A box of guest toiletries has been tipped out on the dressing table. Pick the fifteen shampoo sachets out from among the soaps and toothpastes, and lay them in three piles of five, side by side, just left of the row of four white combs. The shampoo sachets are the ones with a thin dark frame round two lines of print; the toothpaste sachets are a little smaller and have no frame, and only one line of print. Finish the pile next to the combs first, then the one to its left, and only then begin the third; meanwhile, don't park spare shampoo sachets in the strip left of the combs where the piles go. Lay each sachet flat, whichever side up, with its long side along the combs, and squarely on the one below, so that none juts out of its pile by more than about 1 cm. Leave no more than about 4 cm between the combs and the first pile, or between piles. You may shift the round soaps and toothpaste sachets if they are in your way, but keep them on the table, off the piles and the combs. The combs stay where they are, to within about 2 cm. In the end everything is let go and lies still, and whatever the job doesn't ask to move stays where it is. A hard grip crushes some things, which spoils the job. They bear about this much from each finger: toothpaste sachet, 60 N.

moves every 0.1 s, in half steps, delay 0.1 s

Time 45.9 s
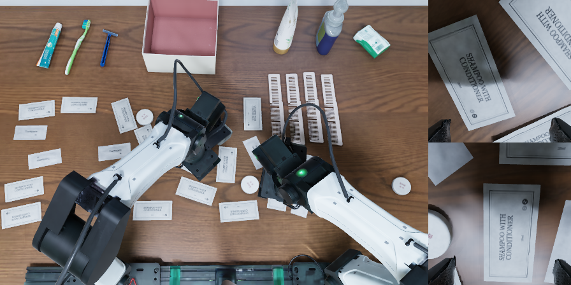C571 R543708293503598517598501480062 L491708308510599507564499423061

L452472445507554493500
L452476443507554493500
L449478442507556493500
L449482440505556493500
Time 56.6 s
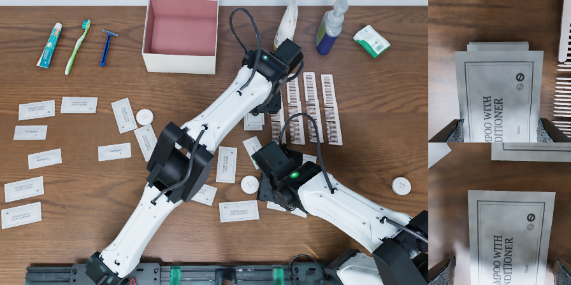C571 R544719293503599515598500480062 L530709346501598518600499499046

R502502498 L496530499
R502502498 L493534495495500505500
R502502498 L493534493495500505500
R502502498 L493534495495500505500
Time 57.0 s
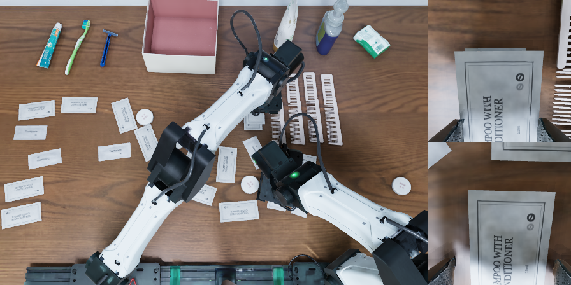C571 R544719293503599515598500480062 L530712346500598518600500499046

R502502498 L493530495
R502502498 L495526497
R502502498 L493522495
R504502497 L493518495
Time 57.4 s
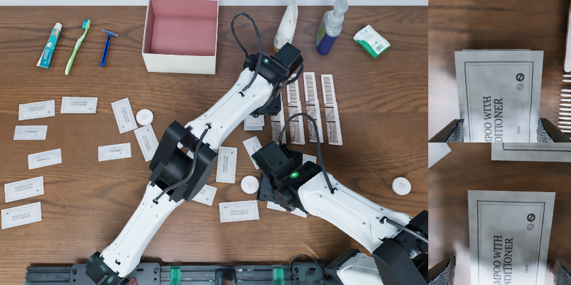C571 R544719293503599515598500480062 L530714346500598518600500499046

R502502498 L493516495
L493516495
R502502498 L493516495
R502502498 L495514495
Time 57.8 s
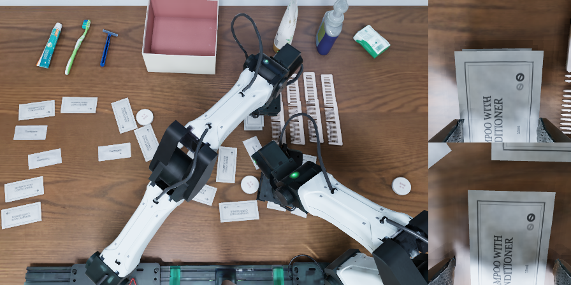C571 R544719293503599515598500480062 L530715346499599517600501499046

R502502498 L496508499
R502502498
R502502498
R502502498
R502502498
R502502498
R502502498500500500478 L498500500500500500517
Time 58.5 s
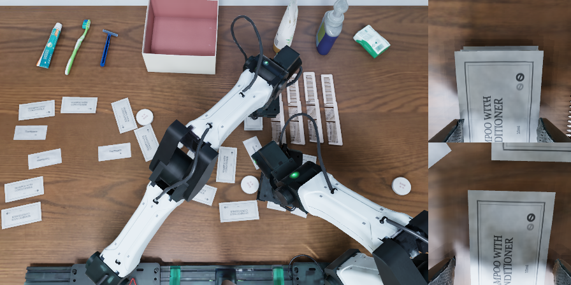C571 R544719293503599515598500480062 L529716346499599516600501499046

R502502498500500500478 L500500500500500500517
R506502497499500496490 L500498500500500500510
R508502497499500496494
R506502497499500496494
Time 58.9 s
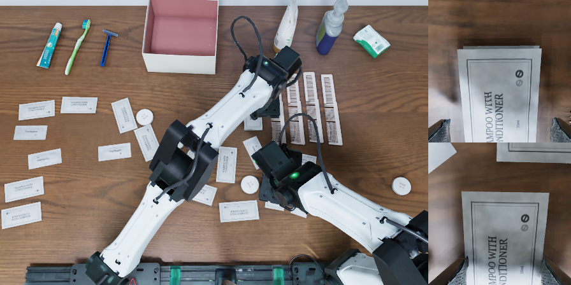C571 R543719293502599516598502480046 L529716346499599516600501499062

R506502497500500498494
R504502499500500498504 L503468506505500495500
R504502499 L508438509510500490500
R504502499 L510416510514500487500
R504502499 L507406507512498490500
R504502499 L503398504509498492500
R497480509509500505500 L481410495507488493500
R491458518518500511500 L464426490507478493500
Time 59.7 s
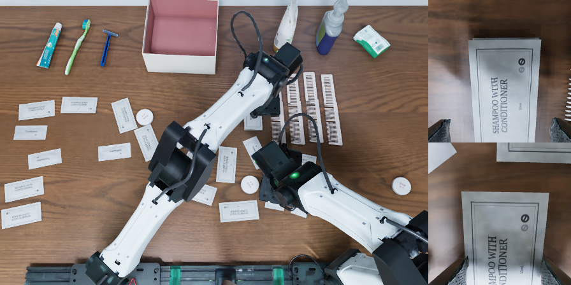C571 R543719293502599516598502480046 L528710345498599516600502499062

R493444515516500509500 L441452474504472497500
R491434516509500507500 L427464474504468497500
R485446521507500505500 L443462487507474495500
R476434537509498507500 L441462486507474495500
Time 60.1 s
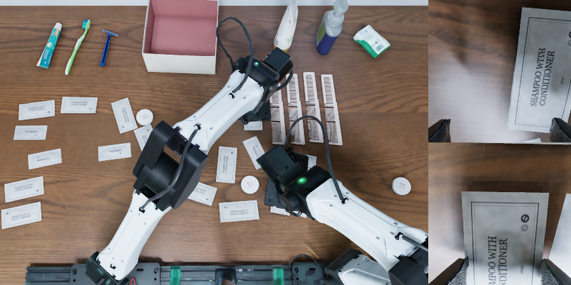C571 R546716289504599514598499480046 L518710339494599513599505511062

R475422545509494507500 L438462482507472495500
R475432545512496508500 L453460486507478495500
R468442562512494508500 L447456489509476494500
R468450574507492507500 L440458484511472492500
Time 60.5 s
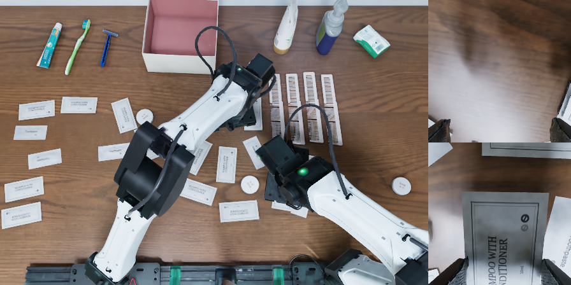C571 R546709292505599513598497481046 L510711335492599512598505522062

R465458591505492507500 L425458474509468494500
R462466596505490507500 L421456475509466494500
R460472596505488507500 L421458475509466494500
R458474597508488509500 L420462473511466494500
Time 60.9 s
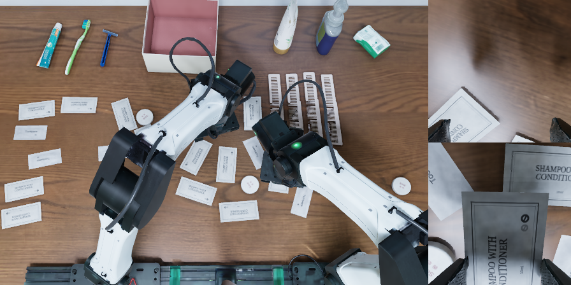C571 R543708305506599512599496484046 L497710329490599511593506536062

R458474598508488511500 L420466473511466494500
R458472598508490511500 L422466473509466494500
R458472598508490511500 L422468473510466496500
R456474599506488511500 L422470473510466496500
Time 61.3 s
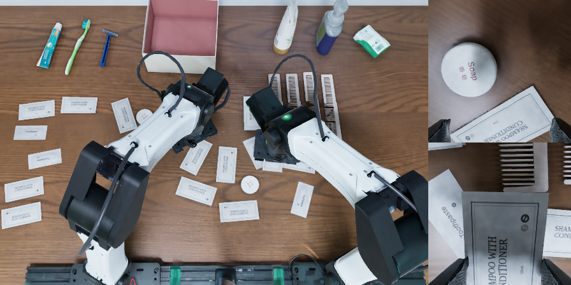C571 R540708318506599513599495488046 L484709323488599510586505551062

R458476597506488511500 L422472473510468496500
R458476598506488511500 L422474473510468496500
R458476597508490511500 L422476471510468496500
R458478598508490513500 L422476471510468496500
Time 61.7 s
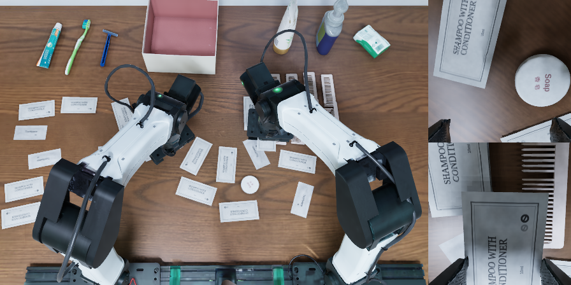C571 R536708331506599513600495492046 L471708317486599508576505564062

R461480590508490513500 L422476471510468496500
R463482581506490511500 L422478471510468498500
R466484565506492511500 L422480471510470498500
R469484554508494511500 L422482469510470498500
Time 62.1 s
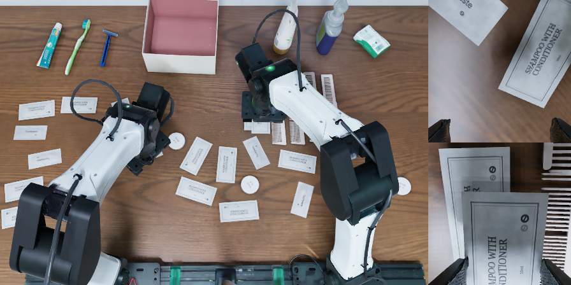C571 R534709341505599513600495496046 L458707311485599506564505576062

R474482537508496511500 L422482469508470499500
R477478530506498511500 L422484469508470499500
R478474526506498511500 L424484468508472499500
R478474526508498511500 L423486466508474501500
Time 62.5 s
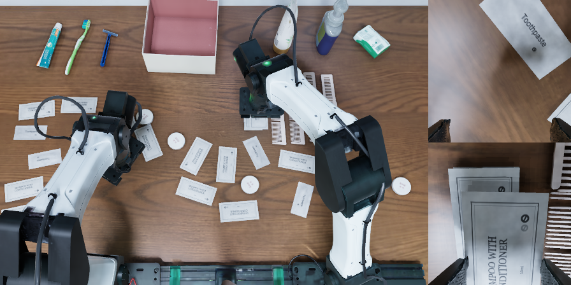C571 R533710343505599512600495497046 L444706305484599504549504587062

R478476526508498511500 L423486466506476501500
R480476524506498511500 L423486464506476501500
R483498519506498509500 L423488464506478501500
R490524510503500508500 L425488464506478501500
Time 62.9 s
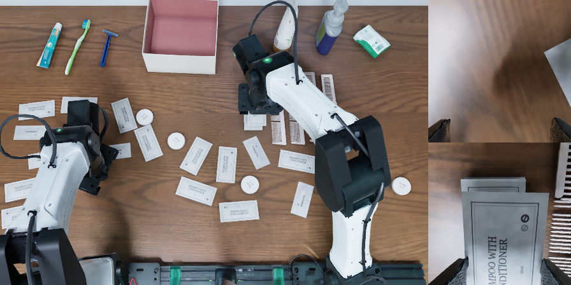C571 R531708345502599515600499497046 L431706299484599502533504594062

R494538503 L425488466506478501500
R500546490 L425488466506480501500
R504536487494500499500 L425488466506480501500
R504524489 L427488466506480501500
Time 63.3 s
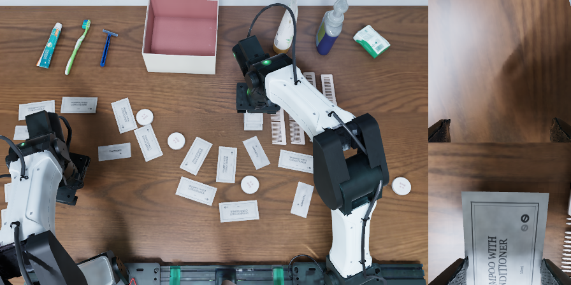C571 R530712347500599516600500497046 L417706293483599499517504599062

R503514491 L428490468506480501500
R503514491 L428490470506480501500
R503514491 L426490472506480501500
R503514491 L423492477506480501500
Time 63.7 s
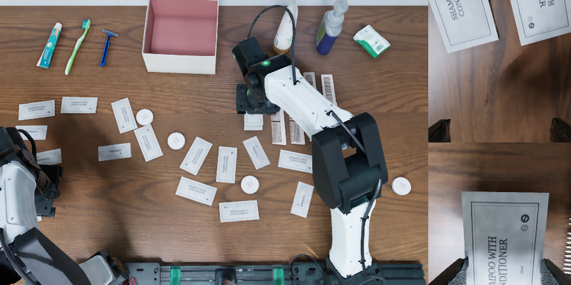C571 R530713346500599516600500497046 L406707285484599495501505600062

R503510493 L444488495508490501500
R501506496 L449488499509492503500
R500504498 L449490499511490502500
L444490495509488503500
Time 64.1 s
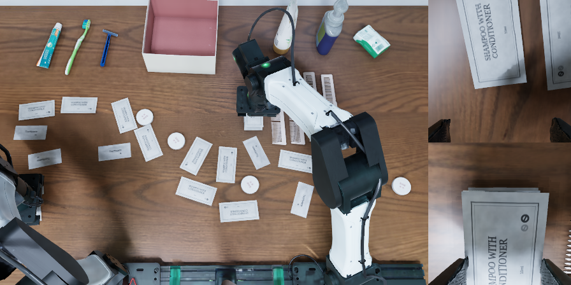C571 R531714345500599515600500497046 L397708281484599494491505599062

L462488502509494503500
L467490508509496503500
L467492508509496505500
L466494506509494503500
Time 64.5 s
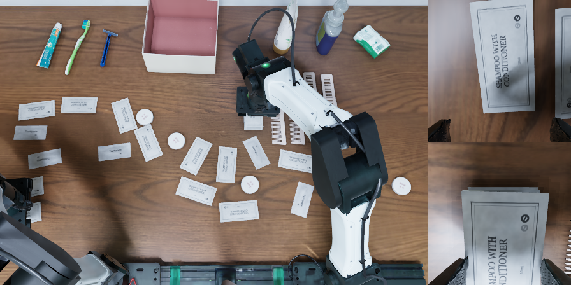C571 R531714346500599515600500497046 L393709279485599493486505599062

L470492505509494503500
L471490509509496505500
L476488512509498505500
L478490512509498505500
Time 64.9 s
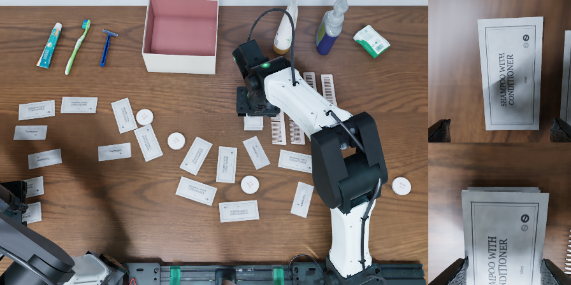C571 R531714346500599515600500497046 L390711278485599492482505598062

L477494510509496505500
L477496510509496503500
L483494509507498503500
L486490511507498503500
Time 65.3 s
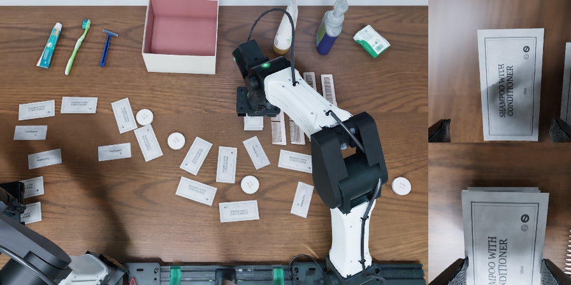C571 R531714346500599515600500497046 L389712278485599492480505598062

L486486513509500503500
L488486512509500503500
L486486513509500503500
L488486512509500503500
L488486510507500503500
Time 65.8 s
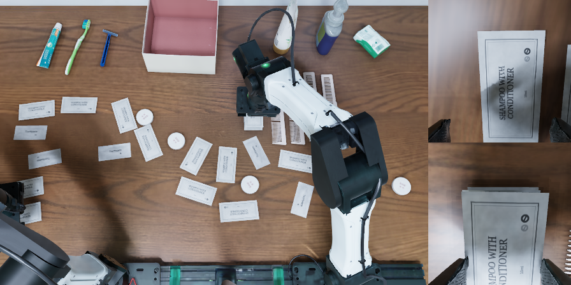C571 R531714346500599515600500497046 L388712278485599493480504598062

L493490507
L495492505
L498494502
L498494502
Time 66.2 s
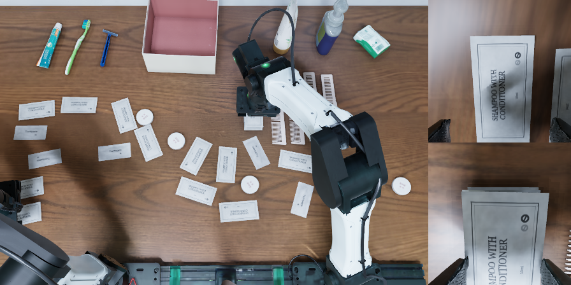C571 R531714346500599515600500497046 L387711279485599495480502598062

L498496500
L498496500
L498496500
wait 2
R497458507511500504523
R494418513520500509523
R495410509517500507513
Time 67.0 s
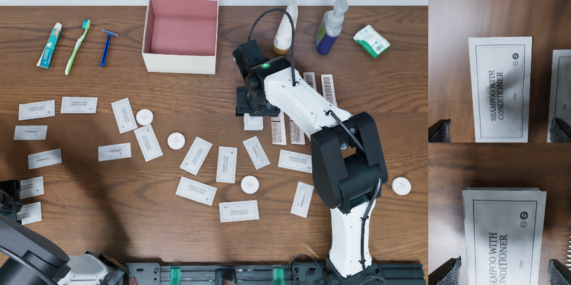C571 R531714345500599515600500497068 L387711279484599495480501598062

R495404507513500506500
R487426486504502501500
R478444475502502502500
R467454461505504503500
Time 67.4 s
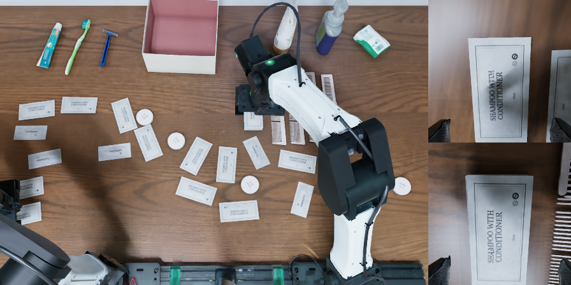C571 R531708343501599514600500497068 L387710279484599496480501598062

R457458451507506503500
R459468436504508501500
R463476435504510501500
R467474437506510501500
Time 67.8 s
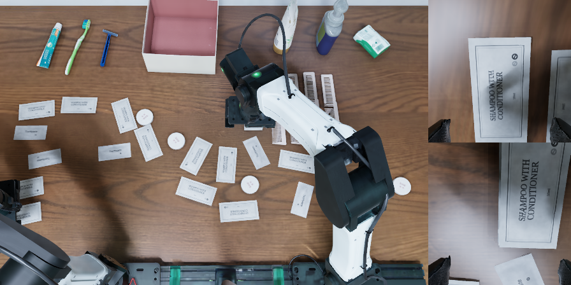C571 R524708332501599511600499498068 L387710279484599496480501598062

R466468443510512500500
R466468445513512502500
R466472445513512502500
R471484446511512502500
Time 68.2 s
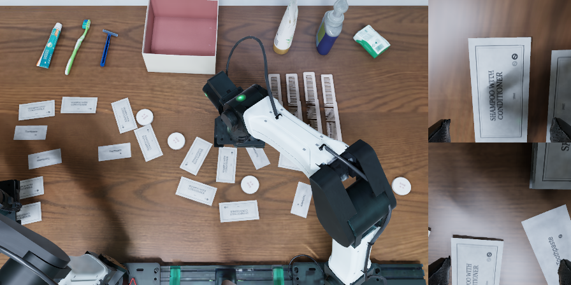C571 R518708320502599510600499497068 L387710279484599496480501598062

R469494449511512502500
R477502461511512502500
R483506470511512502500
R492494489511512502500
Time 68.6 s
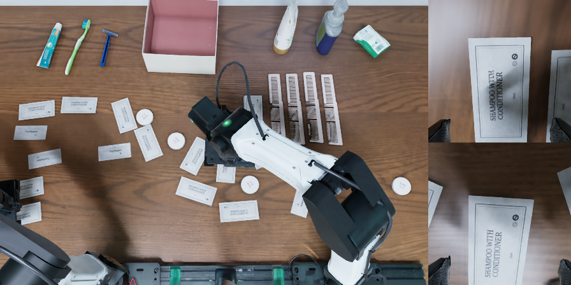C571 R513713311502599510600499495068 L387710279484599496480501598062

R497488496510510500500
R496488503513508502500
R499486504510506500500
R501482504510504500500
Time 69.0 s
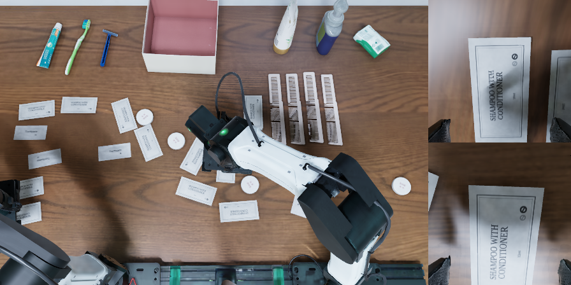C571 R512716310502599511600499492068 L387710279484599496480501598062

R501478508510504500500
R501478508508504501500
R499476508508504501500
R499476508508504501500
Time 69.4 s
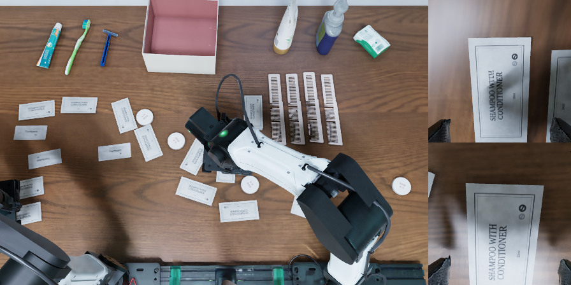C571 R513716310502599512600499491068 L387710279484599496480501598062

R497488507508502501500
R497500505506502501500
R499512504
R504518499
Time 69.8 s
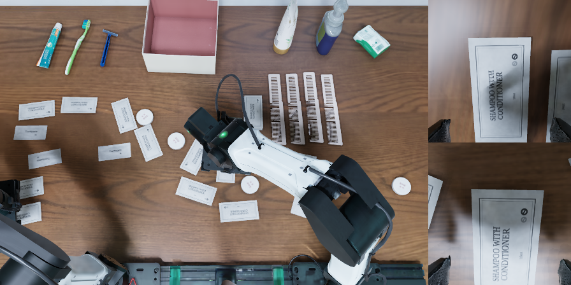C571 R512715311502599515600500490068 L387710279484599496480501598062

R504520499
R504522497
R504524497
R506530497
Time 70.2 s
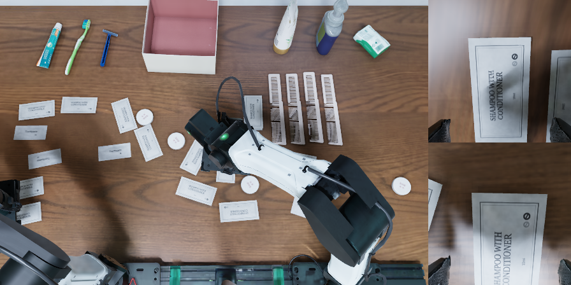C571 R512716311501599516599501490068 L387710279484599496480501598062

R506526497
R507524495
R507522495
R507522495
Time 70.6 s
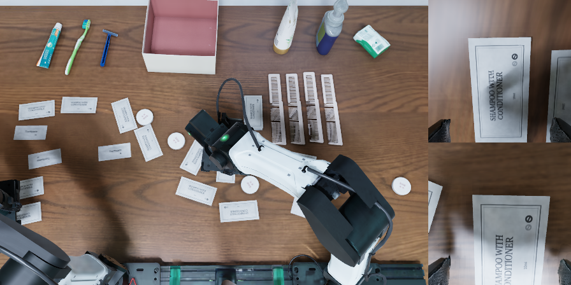C571 R512717311500599517599502490068 L387710279484599496480501598062

R505522495
R505522495
R505520495
R504512497
R502504500
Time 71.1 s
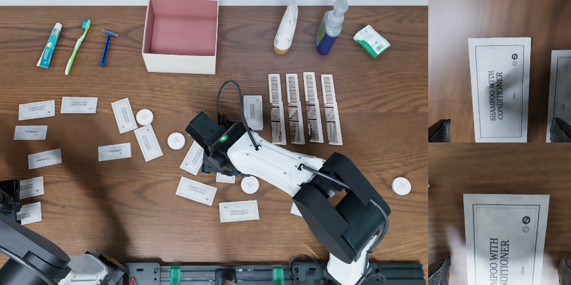C571 R512719311502599515599500490068 L387710279484599496480501598062

hold
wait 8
R500504500500500500472
R500504500500500500472
R504504497500500498487
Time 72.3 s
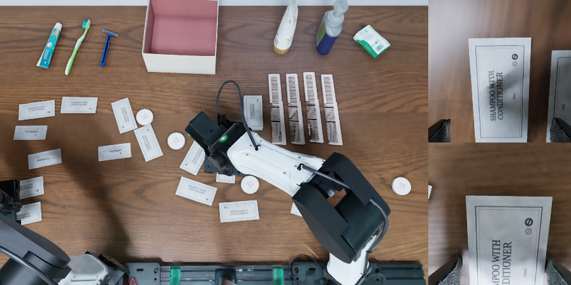C571 R512719311501599516599501490047 L387710279484599495480501598062

R504502497500500498494
R504502497500500498494
R504504497498500498494
R498474502505500505504 L498518500
R491444510512500512500 L494538499
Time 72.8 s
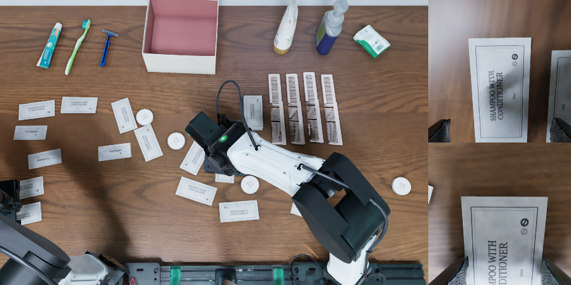C571 R512719311501599516599501490046 L386710279484599496480501598062

R490436512515500514500 L495544497
R488426512512500512500 L514546487495500493500
R491426508507498507500 L524540484492500489500
R496426511503498504500 L522532486492500489500
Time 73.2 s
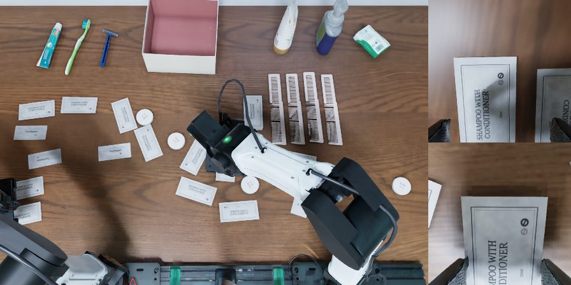C571 R514715309502599516599500490046 L383712281480598498479497598062

R488416526505496507500 L518530487492500491500
R492416550508496509500 L518542487492500491500
R501424567508494509500 L518552489494500491500
R514442581508492509500 L520550488494500491500
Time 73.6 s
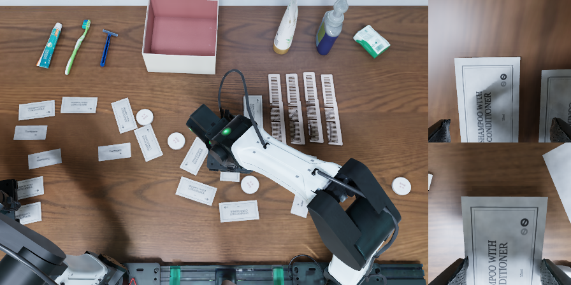C571 R516708312505599514599497489046 L384715280480598497479498598062

R518460584505490507500 L517542491495500493500
R522476581501488506500 L515532491497500492500
R522480581501488506500 L515526491497500492500
R520476582504486510500 L517520491497500492500
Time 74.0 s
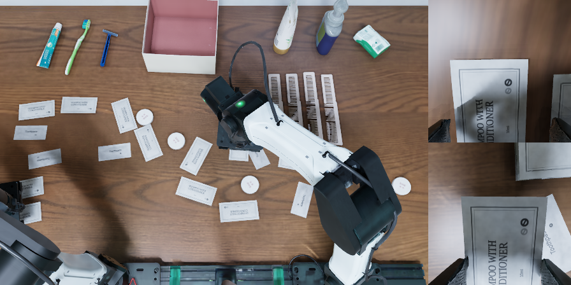C571 R522707325506599514599496490046 L384717280481598497479499598062

R518474582504486510500 L515520491497500492500
R518476580504486510500 L515520491497500494500
R518478582504486510500 L513516494
R508478558504488510500 L508508497
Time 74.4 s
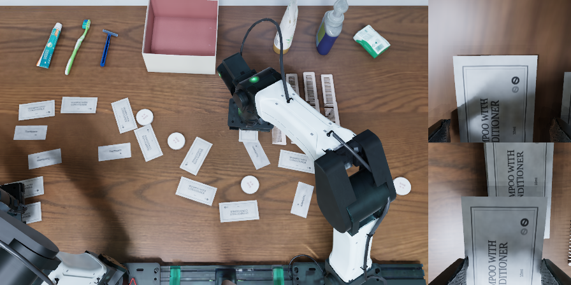C571 R528707336505599514600496492046 L386719279483598496479501598062

R503480552504488510500 L502504500
R501480551504488510500
R497480543504490511500
R500482536504492510500
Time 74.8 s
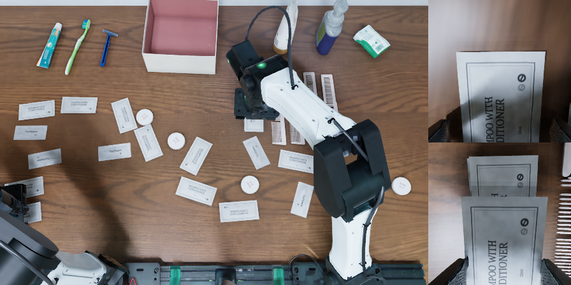C571 R531708342505599513600496494046 L386720279483598495479501598062

R495482531504492510500
R491480528506494511500
R490478522506494511500
R487474520506494511500
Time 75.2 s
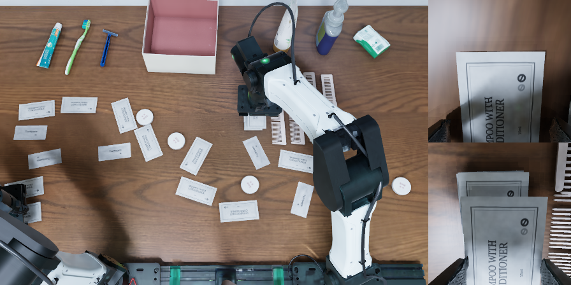C571 R532709343505599512600496495046 L386720279483598495479501598062

R487474520506496511500
R487474520506496509500
R487474520506496509500
R489490516505496507500
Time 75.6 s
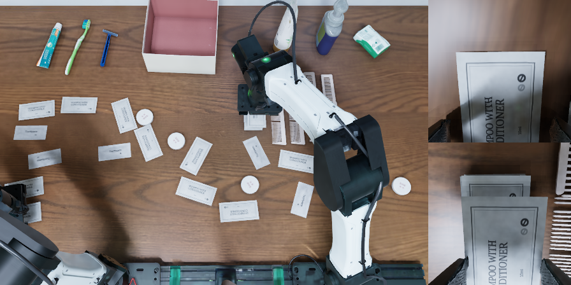C571 R531708345503599514600498496046 L386720279483598495479501598062

R493506507503498506500
R496516503
R501524496
R506528489
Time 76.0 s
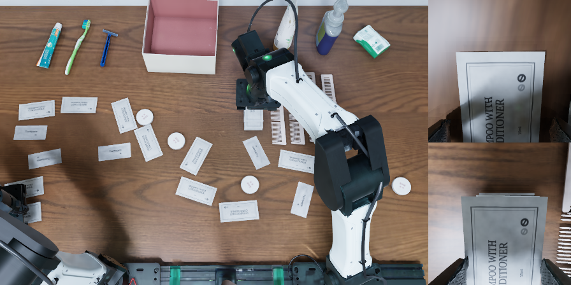C571 R530707347500598517600501497046 L386720279483598495479501598062

R506532487494500499500
R506534487494500499500
R506534487493500497500
R506528487493500497500
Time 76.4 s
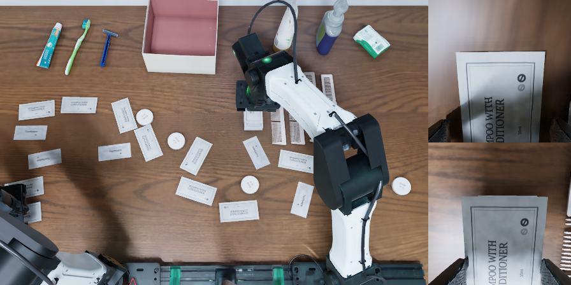C571 R530710347500599517600501497046 L386720279483598495479501598062

R506520489
R504516489
R504516489
R504514489
R504514489
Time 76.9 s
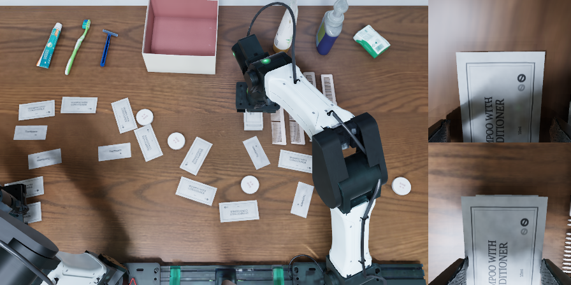C571 R530711347500599516600501497046 L386720279483598495479501598062

R505512491
R503508493
R502504498
hold
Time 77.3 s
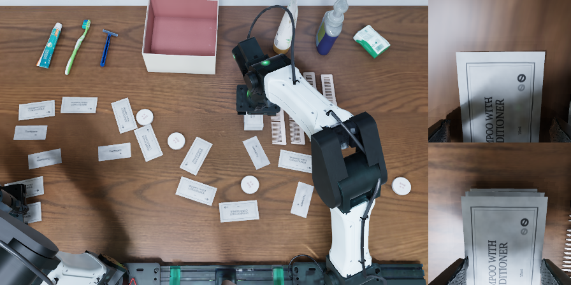C571 R531713346501599515600500497046 L386720279483598495479501598062

hold
hold
R500500500502500500517 L502502502500500498479
R500500500502500500517 L502502500500500498479
R500500498500500500511 L504502499500500498489
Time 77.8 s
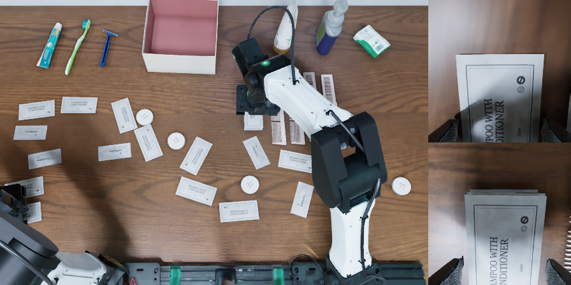C571 R531713346501599515600500497062 L385720279483598495479501598046

L504502499500500498495
R498496500 L504502499500500498495
R498496500 L504502499500500498495
R495454507511500504500 L495476507505500507505
R492414514520500509500 L486450513513500516500
R496406511517496507500 L490434510510502512500
R497406505511494506500 L491422508508504511500
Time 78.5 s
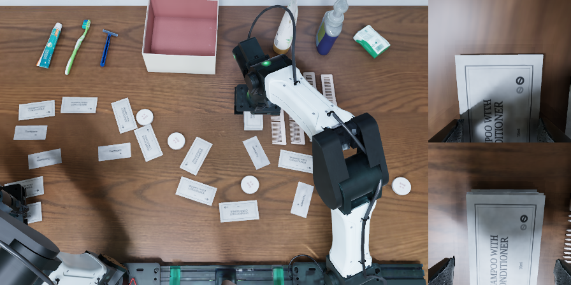C571 R530709346499598518600501497063 L386718279482598498480499598046

R507436491504478501500 L495416509503514506500
R514456487502464500500 L489408518503522508500
R524466474502454500500 L503410532504530511500
R531476458500448500500 L520420543506534511500
